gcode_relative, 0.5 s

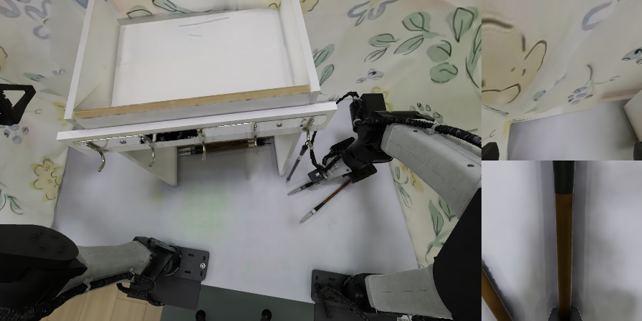R 296 -191 13, -2 2 -100, 84 54 0, 7. L 276 504 307, 83 1 -55, 1 -100 0, 94. Camera 89 12 614, 31 12 -94, 15 -99 -7

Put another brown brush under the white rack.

T1 G91 G1 X-3.7 Y-0.3 Z47.9 A-0.3 B1.1 C-0.1 S3.2
